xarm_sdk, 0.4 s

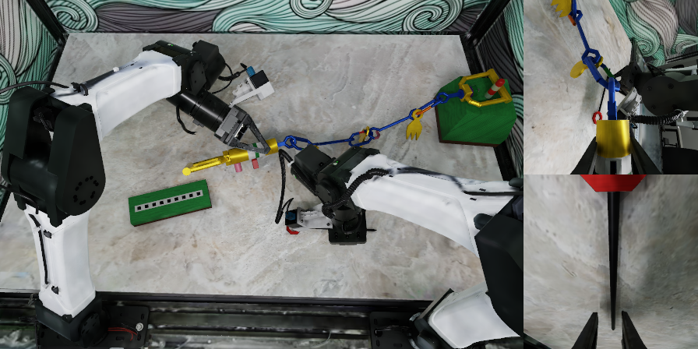R 195 -177 24, -2 -25 -97, 100 -3 -1, 21. L 318 -1 138, -39 -82 -42, -54 -17 82, 28. Camera -2 -18 698, 42 3 -91, 2 -100 -2
right.set_servo_cartesian([195.0, -177.1, 24.2, -179.1, 14.6, 88.6])
right.set_gripper_position(191)
left.set_servo_cartesian([317.9, -1.2, 138.1, 117.2, -22.1, -36.4])
left.set_gripper_position(261)

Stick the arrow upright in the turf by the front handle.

right.set_servo_cartesian([198.6, -177.7, 14.6, -179.8, 13.9, 88.3])
right.set_gripper_position(183)
left.set_servo_cartesian([317.9, -1.3, 138.0, 117.3, -22.2, -36.4])
left.set_gripper_position(0)
